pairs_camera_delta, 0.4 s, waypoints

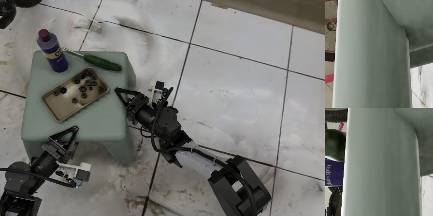R -128 -39 941, -77 -60 21, -6 39 92, 46. L -242 71 885, 61 -71 37, -8 41 91, 46. Camera 1071, 8 -38 -92

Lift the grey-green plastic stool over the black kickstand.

R: position x=+11 y=-19 z=-58 rotation rx=+7.0 ry=-1.3 rz=+1.1 grip=-45 | L: position x=+13 y=-20 z=-57 rotation rx=+9.4 ry=-1.3 rz=+2.2 grip=-45
